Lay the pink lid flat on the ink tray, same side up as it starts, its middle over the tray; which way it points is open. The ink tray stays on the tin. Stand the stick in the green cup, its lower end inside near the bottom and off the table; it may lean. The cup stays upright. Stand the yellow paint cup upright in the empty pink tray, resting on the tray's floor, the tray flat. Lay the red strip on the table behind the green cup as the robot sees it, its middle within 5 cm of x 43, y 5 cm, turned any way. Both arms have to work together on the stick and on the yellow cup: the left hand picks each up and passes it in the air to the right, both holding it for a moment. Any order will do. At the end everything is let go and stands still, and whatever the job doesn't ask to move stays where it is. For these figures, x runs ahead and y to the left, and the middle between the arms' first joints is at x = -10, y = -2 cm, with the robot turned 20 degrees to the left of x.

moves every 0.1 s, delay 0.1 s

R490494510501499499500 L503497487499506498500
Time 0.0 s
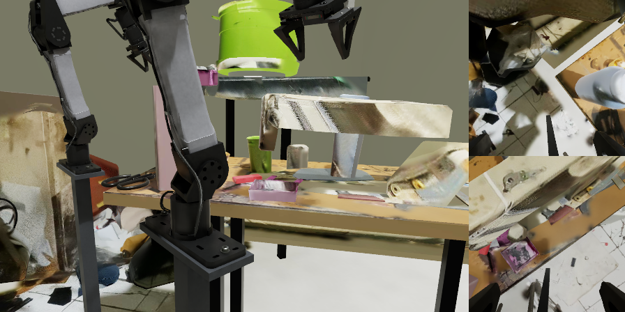C512 R538488410534588532565502424092 L428487544537588529563499422092

R480489520503497497500 L506495475499511496500
R478487521503497497500 L507494470498513495500
R476482521504499495500 L508491464498515493500
R475478520505501494500 L507490462497515493500
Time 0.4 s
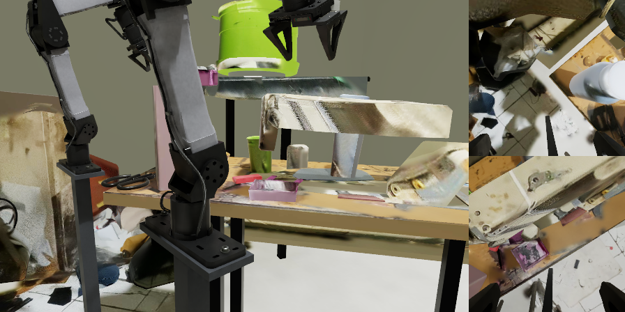C512 R533488417532588535570504428092 L430486540541587526557498418092

R471474524506501493500 L507492458496517493500
R471472523507502493500 L507493456496518493500
R472472522507503493500 L507493456496518493500
R473474521507503493500 L507492456496518493500
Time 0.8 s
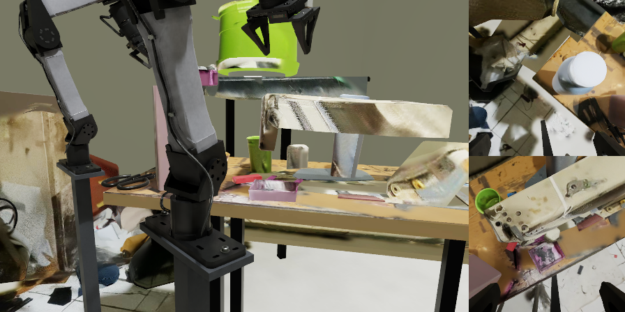C512 R523484427532586540575503433092 L433484530550584519544494410092

R474477521507504493500 L507491457495517493500
R475481521506505494500 L506492457495517493500
R476482523506505494500 L506492457495517493500
R478485525505505494500 L505493457495518493500
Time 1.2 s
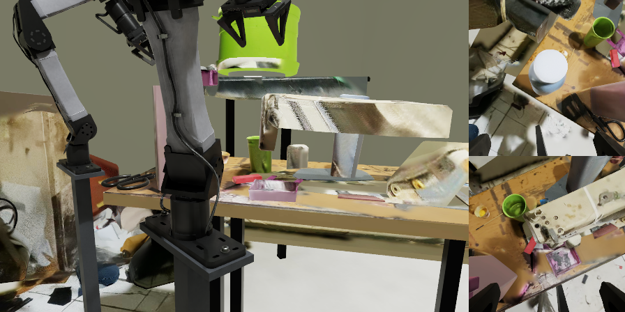C512 R511479436534582546578503438092 L436482519558581508528489405092

R478489526505505495500 L505492457495517493500
R478491526505505495500 L506492458496517493500
R478493527505505494500 L507491459496517492500
R479492527506505494500 L507491463496515492500
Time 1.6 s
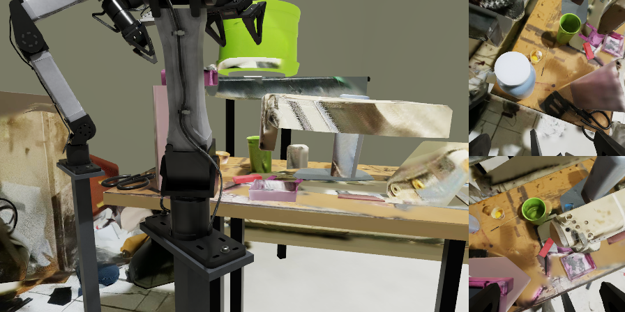C512 R500478445535580548580501441092 L438480507562578495510486401092

R483493525506505495500 L507490468496513492500
R488491521507505495500 L507490473496510492500
R496489514507505496500 L507490476497509492500
R502488509507505497500 L506491478497508492500
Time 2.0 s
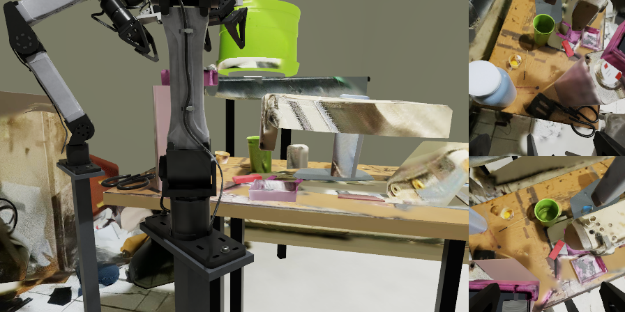C512 R492480452536579549581499442092 L439480498564576485496484401092

R506487506507505497500 L506491480497508492500
R505488505506504498500 L506491482497507493500
R505488504506504498500 L505491484497506494500
R504489504505503498500 L505491485497505494500
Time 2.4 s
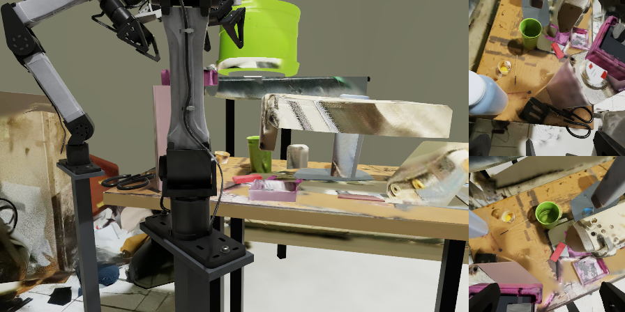C512 R492479452538578550580499440092 L441479492565573479487483402092

R503491504504503498500 L504492486497505494500
R502494503503502498500 L504492486497505494500
R501498502 L503492487497504494500
L502491490497503495500
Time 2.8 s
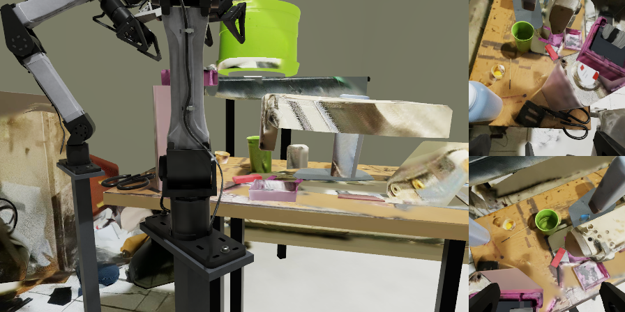C512 R493476453541575552578500438092 L441479490565572476483483403092

L502492493497502495500
R499502500 L501492494498502496500
R499502500 L501492495498501496500
R499502500 L501492495498501496500
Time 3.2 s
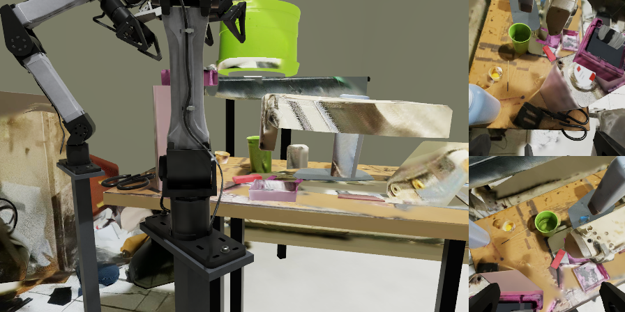C512 R493476453541575552578500438092 L442479489566571475482483403092

R499502500 L501493495498501496500
L500495496498501497500
L500497498
hold
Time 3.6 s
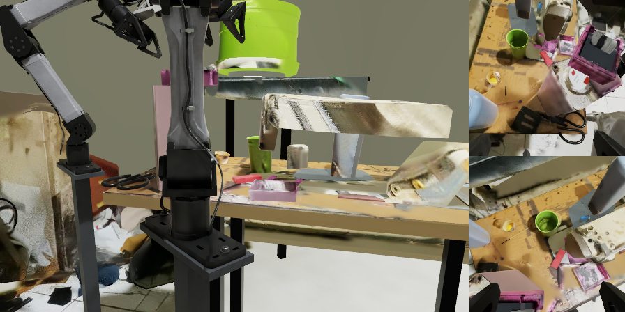C512 R492476454541575552578500438092 L442477488568568474481482404092

hold
L501502501
L501502502
L501502502
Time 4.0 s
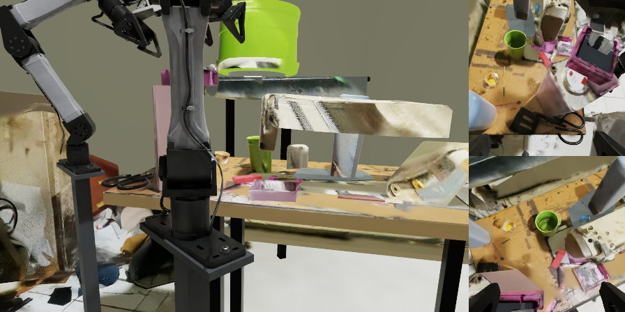C512 R492476454541575552578500438092 L442477488568568473480481404092

L500501501
hold
R510507490501497500491
R519513480503495499491
R521511476504494499495
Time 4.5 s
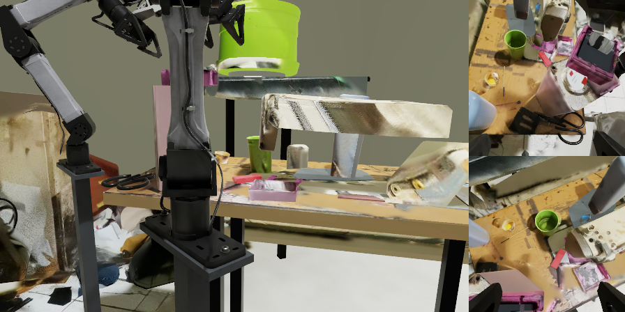C512 R494480453542576551578499438086 L442477488568568473480481404092

R520504475509491499491
R516504480512488499491
R517514480510486498495
R508506491509487498500
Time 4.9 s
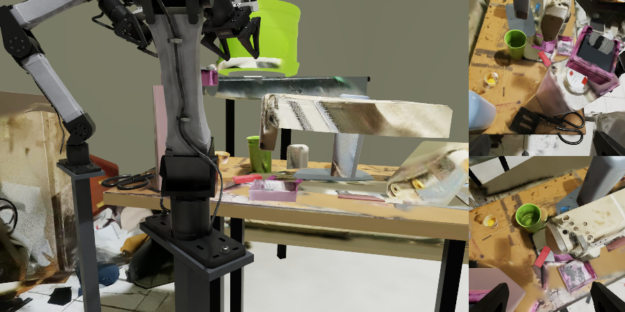C512 R503487442542574553579499438076 L442477488568568473480481404092

R502508499510485497491
R499516502511485497491
R501528497511485497495
R499527499512486496494
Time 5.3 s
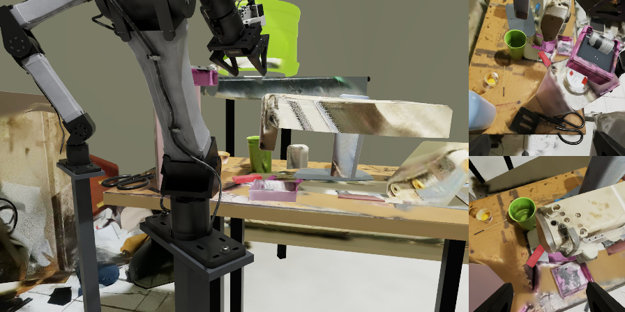C512 R507497437539572558583500444068 L442477488568568473480481404092

R494523506514486496494
R491523511515485495500
R491524514514487495500
R491523515514489495500
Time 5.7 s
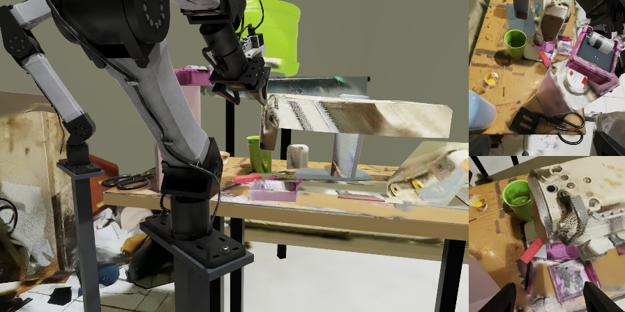C512 R507512434536568563586501450062 L442477488568568473480481404092

R491521517515490495500
R493506516514492496500
R492506518513492496500
R491507521514492496500
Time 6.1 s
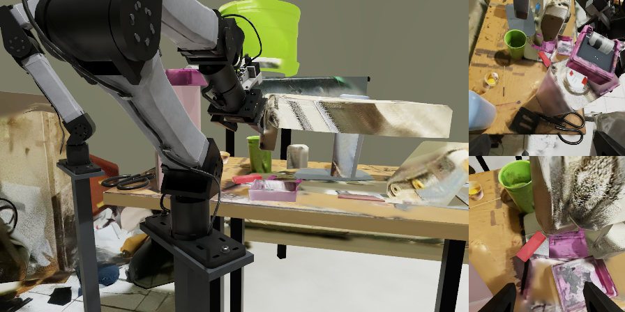C512 R506525435535565567588501452062 L442477488568568473480481404092

R489521520513492496500
R491524521512494497500
R495519527513496497500
R498516531513499497500
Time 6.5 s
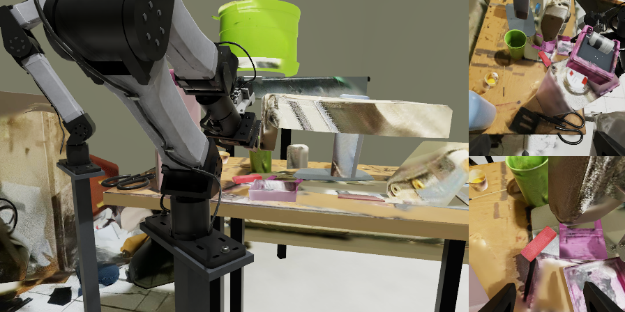C512 R502538438532562572591502458062 L442477488568568473480481404092

R502516534512502498500
R504510534513504498500
R507501535515506498500
R507494532515505498500
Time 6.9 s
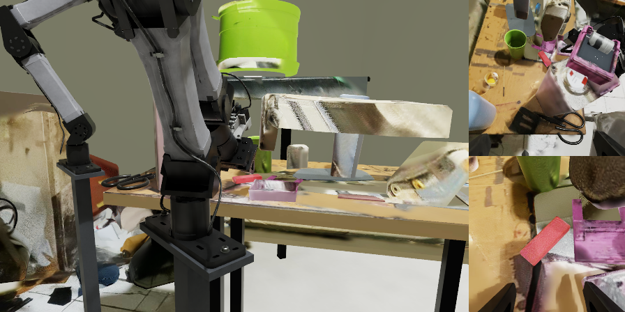C512 R501552444532564570590501457062 L442477488568568473480481404092

R506486526515504498500
R506486522513504498500
R504488520510504499500
R503494518507504499500
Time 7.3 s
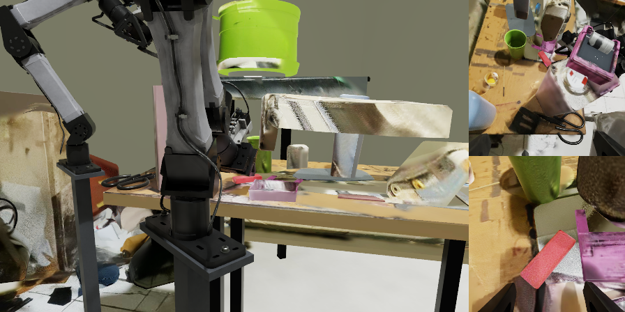C512 R502554450536560572589503454062 L442477488568568473480481404092

R503493517507503499500
R504489519508503499500
R504486521509503499500
R503486522509503500500
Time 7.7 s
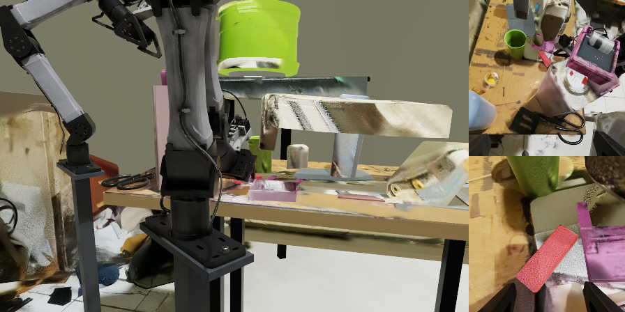C512 R503558451538561570587502451062 L442477488568568473480481404092

R503486522508502500500
R503485519508502500500
R502484517508501499500
R502484515507500499500
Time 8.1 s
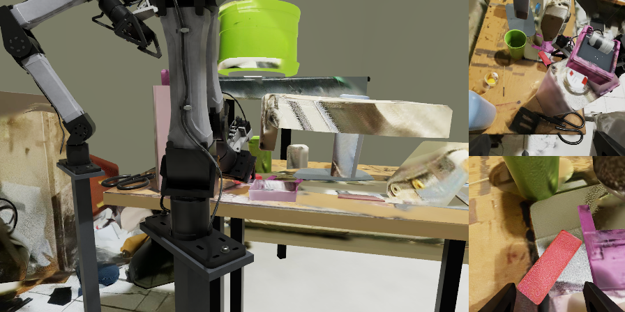C512 R503558453540560570586502449062 L442477488568568473480481404092

R502485514507500499500
R502485513506500500500
R502485513506500500500
R502487511505500500500
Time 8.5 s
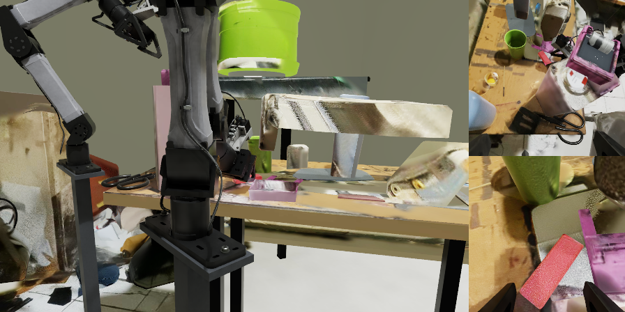C512 R503557454540558571586503449062 L442477488568568473480481404092

R501491507504500500500
R500496503
R500498501
hold
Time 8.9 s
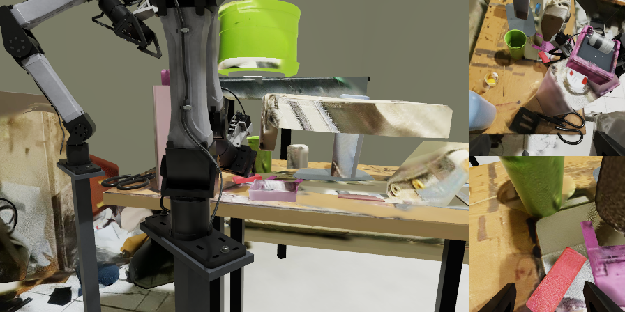C512 R503555457540556573586505449062 L442477488568568473480481404092

hold
hold
R499505500
R499508500
R499512500499501500500
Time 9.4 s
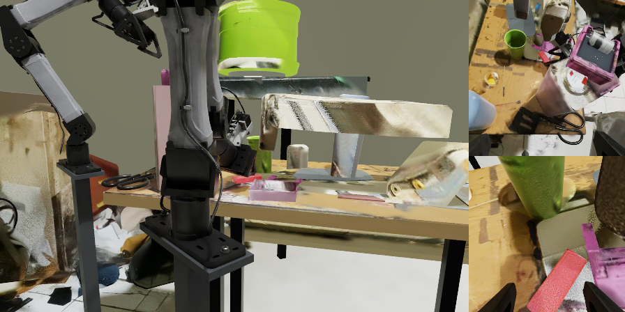C512 R503554457540555573586505449062 L442477488568568473480481404092

R499515498
R500514497
R500513497
R500512496
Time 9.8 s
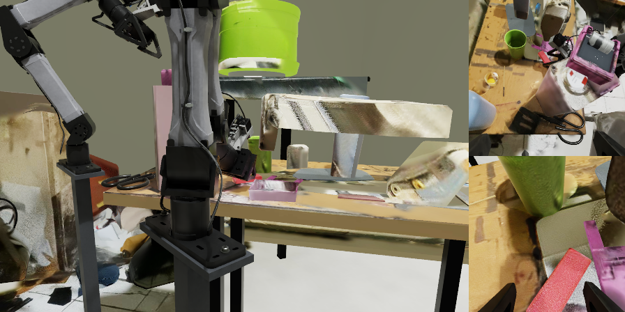C512 R503557458540555573586506448062 L442477488568568473480481404092

R500511494
R499510493
R499510493
R499512491497501500500
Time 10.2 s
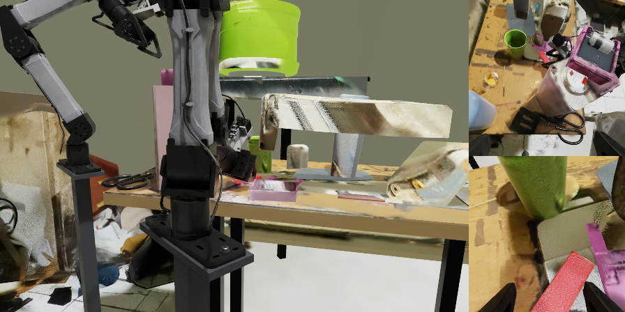C512 R504558459541553574585507449062 L442477488568568473480481404092

R499512491496501500500
R499511490496501500500
R499511490496501499500
R499511490496501499500
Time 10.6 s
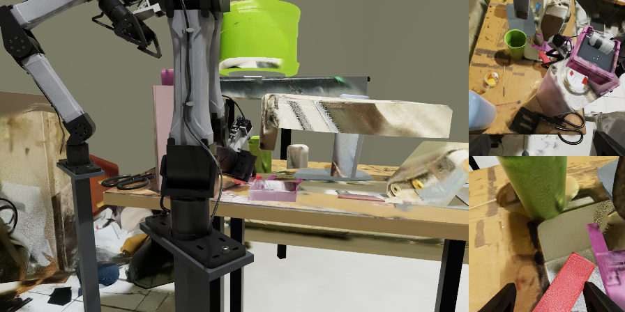C512 R504558459541553574585507448062 L442477488568568473480481404092

R499510491496501499500
R500507493
R500503497
R500503498
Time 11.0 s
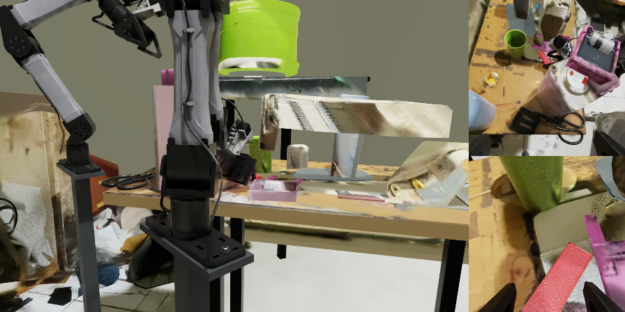C512 R504560457542555573585505447062 L442477488568568473480481404092

R499502499
hold
hold
R500501499500499501494
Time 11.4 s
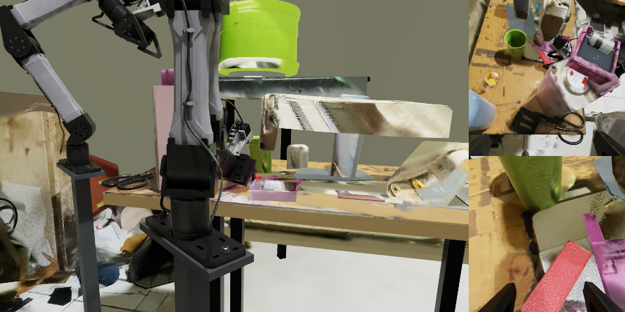C512 R503560457542555572585505447062 L442477488568568473480481404092

R500501499500499501494
R500501499500499501488
R499501500499499501488
R498501500499499501488
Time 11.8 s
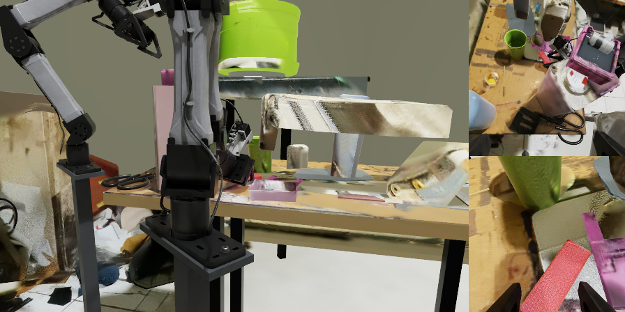C512 R504560457542555572585504447050 L442477488568568473480481404092

R498501501499499501488
R499501501499499501488
R499501500499499501488
R499500501500499501488
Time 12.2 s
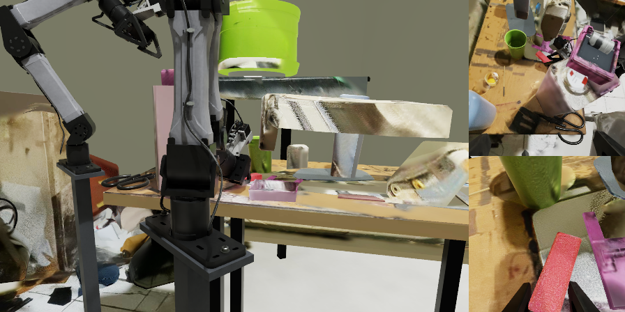C512 R503560457542555572585505447033 L442477488568568473480481404092

R499500501500499500488
R499500501500500500488
R499500501500500500494
R500500500500500500494
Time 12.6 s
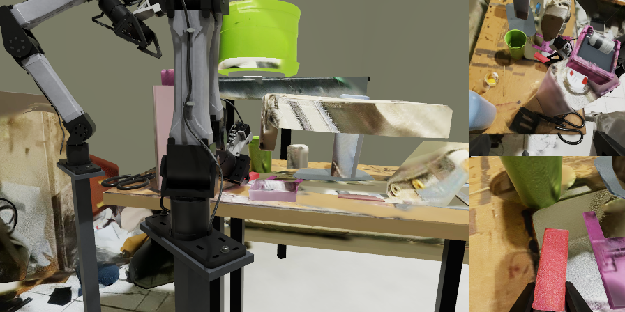C512 R503560457542555572585505447027 L442477488568568473480481404092

R501496500500500500494
R500493500500500500504
R499490501
R500490501
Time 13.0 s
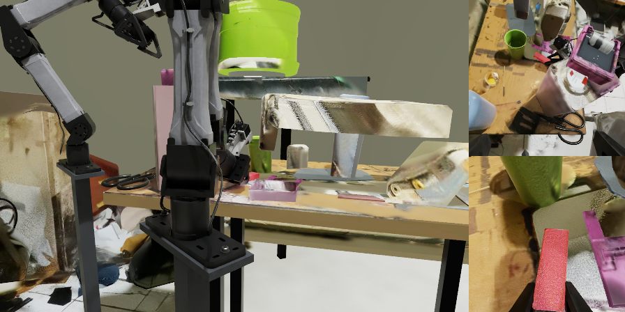C512 R503560456542556572585504448027 L442477488568568473480481404092

R501488503
R501485505
R501483506
R502483507503500499500
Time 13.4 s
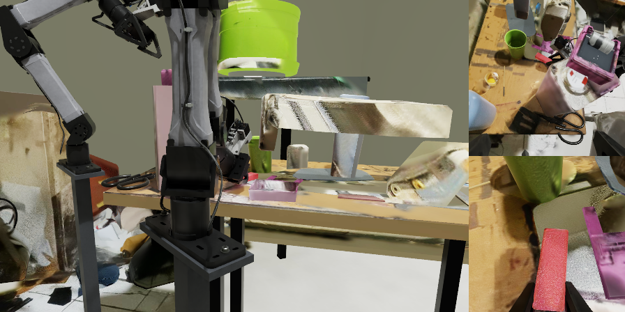C512 R502560455540558571585504448027 L442477488568568473480481404092

R502485508504500499500
R502487508504501499500
R502488508504501499500
R503487509505501499500
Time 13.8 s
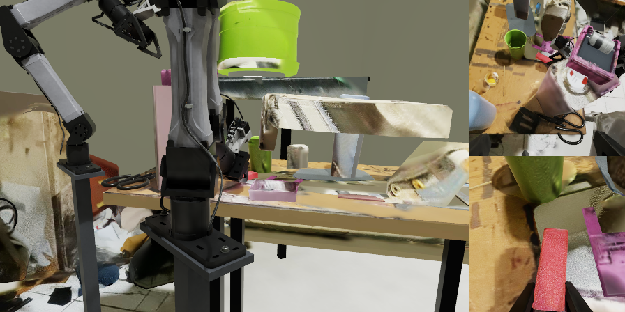C512 R502559455540559570586503449027 L442477488568568473480481404092

R503486509505501499500
R503486509505501499500
R502490506504501499500
R502495503
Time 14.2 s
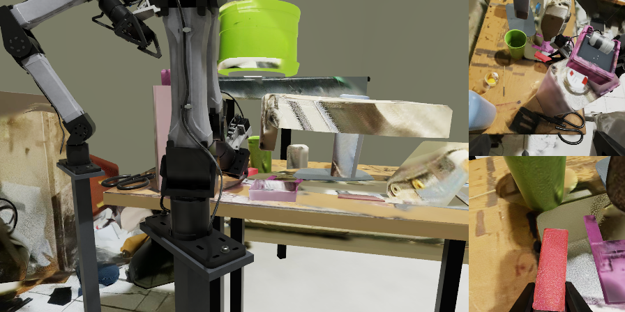C512 R502557457540557572586505449027 L442477488568568473480481404092

R502498500
R501498500
hold
R501498500
R502499500
R502499500
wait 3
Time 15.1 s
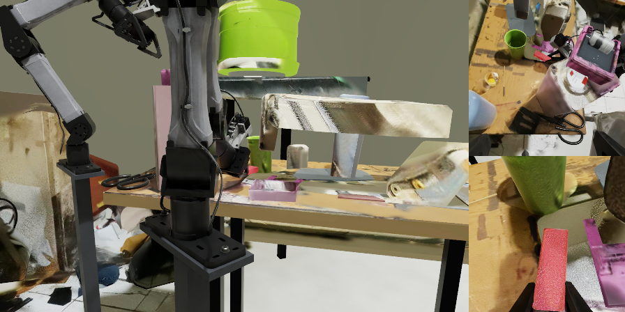C512 R503556457541556572585505448027 L442477488568568473480481404092

hold
hold
hold
hold
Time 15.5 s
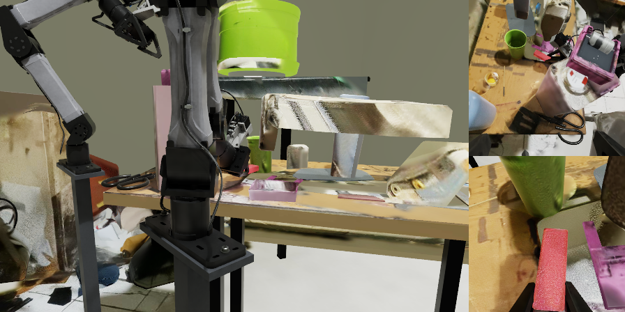C512 R503556457541555573585505448027 L442477488568568473480481404092

R500502499
R499502499
R496492493503493500500
R492483487506485499500
R488463483508479501500
R482448485507473502500
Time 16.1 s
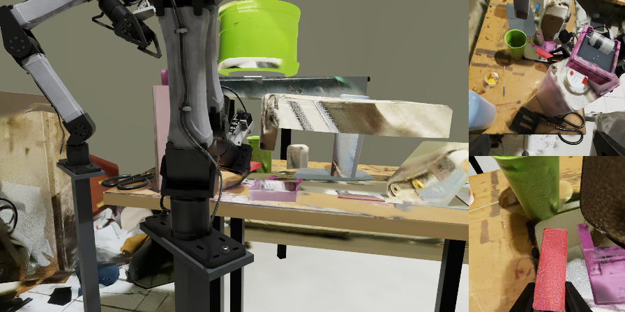C512 R504551454539551576586508450027 L442477488568568473480481404092

R479443486502473504500
R478452482494474506500
R479457483488478508500
R480461481485480510500
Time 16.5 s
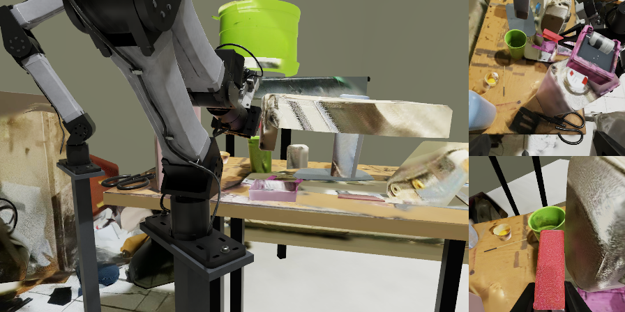C512 R506524451528537589593514465026 L442477488568568473480481404092

R480462485484484512500
R482460488484487512500
R487458499483492513500
R495460507482497514500
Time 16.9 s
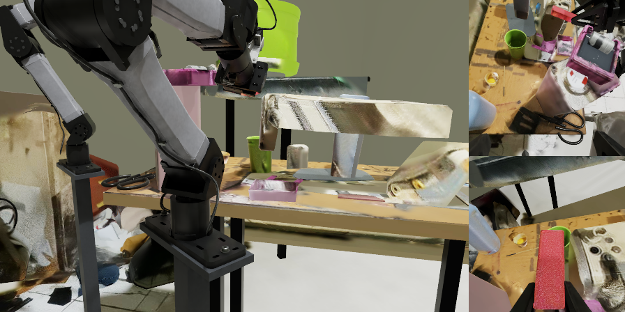C512 R506502449519542589594518471026 L442477488568568473480481404092

R507472520479504515500
R515482526477509516500
R519497527477513515500
R520505524479515513500
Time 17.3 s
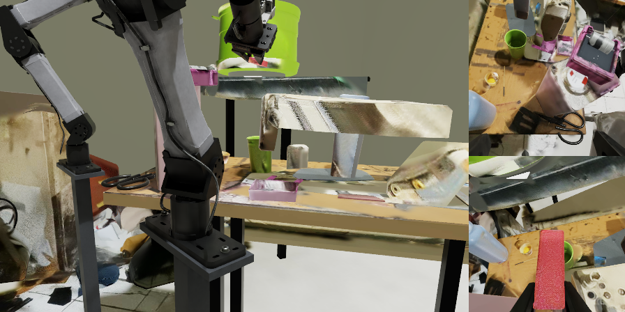C512 R511485460518555582590523464026 L442477488568568473480481404092

R516511516482514511500
R517516517483515511500
R519517519484515510500
R517517519485514509500
